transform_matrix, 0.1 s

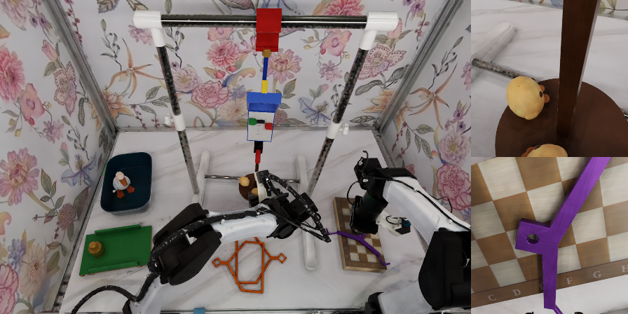R 243 -301 96, -2 0 -100, -93 36 2, 25. L 349 -14 128, 86 27 -44, 31 -95 2, 52. Camera -129 59 887, 64 0 -77, -1 -100 0
right matrix: -0.356 -0.934 -0.021 0.243 -0.934 0.357 -0.002 -0.301 0.010 0.019 -1.000 0.096; gripper: 0.025
left matrix: 0.413 0.313 0.855 0.349 0.155 -0.950 0.273 -0.014 0.897 0.020 -0.441 0.128; gripper: 0.052

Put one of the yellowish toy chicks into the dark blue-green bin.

right matrix: -0.358 -0.934 -0.006 0.244 -0.934 0.358 -0.002 -0.302 0.004 0.005 -1.000 0.108; gripper: 0.026
left matrix: 0.429 0.312 0.848 0.355 0.128 -0.950 0.285 -0.009 0.894 -0.014 -0.448 0.113
